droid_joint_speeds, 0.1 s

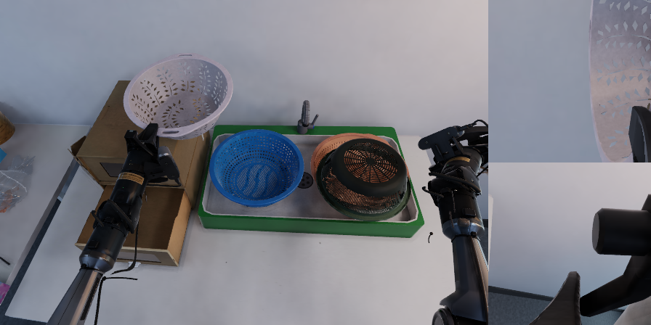R joints -12 93 -86 -51 30 5, 481 -453 332, 75 -56 -34, -10 -61 79, 68. L joints -4 74 -65 10 -12 81, 443 282 410, 100 -5 7, 7 1 -100, 4. Camera -6 -2 889, 60 11 -79, 9 -99 -6

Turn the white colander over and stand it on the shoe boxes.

[0.00, 0.00, 0.00, 0.00, 0.00, 0.00, 0.33, 0.34, -0.01, -0.14, 0.19, 0.20, -0.20, 1.00]
